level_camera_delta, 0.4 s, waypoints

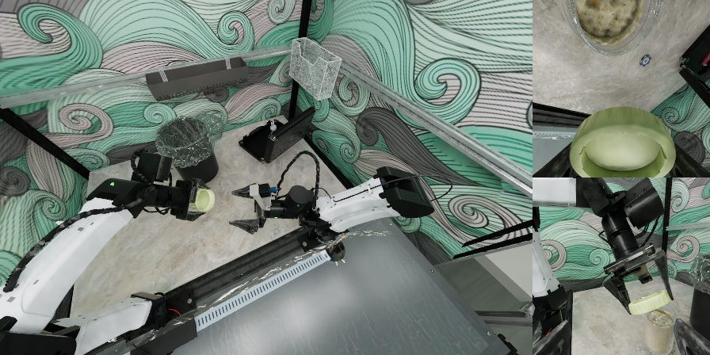R -94 483 242, -98 -18 -4, -4 1 100, 95. L -202 520 285, 47 81 36, 12 -46 88, 77. Camera 720, 0 81 59, 100 0 0

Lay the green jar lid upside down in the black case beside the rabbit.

R531426475499497526501 L528461479520527479460
